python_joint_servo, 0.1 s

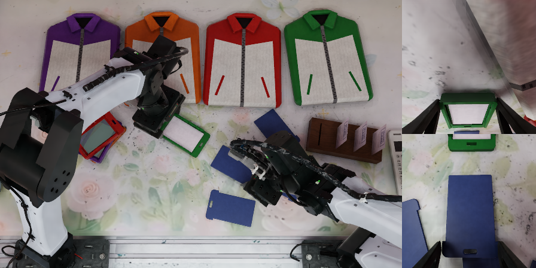R joints 42 73 23 -11 -9 -13, 178 -107 24, 26 44 -86, 85 -53 -2, 66. L joints -30 117 78 -51 12 -89, 301 90 19, -10 -18 -98, 86 -51 0, 66. Camera 1 -2 872, 30 1 -95, 0 -100 -1
right.servo_j([0.740, 1.267, 0.407, -0.196, -0.153, -0.223])
right.gripper.move(0.066)
left.servo_j([-0.526, 2.038, 1.361, -0.894, 0.215, -1.553])
left.gripper.move(0.066)

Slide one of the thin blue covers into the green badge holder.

right.servo_j([0.745, 1.312, 0.445, -0.122, -0.162, -0.222])
right.gripper.move(0.056)
left.gripper.move(0.056)
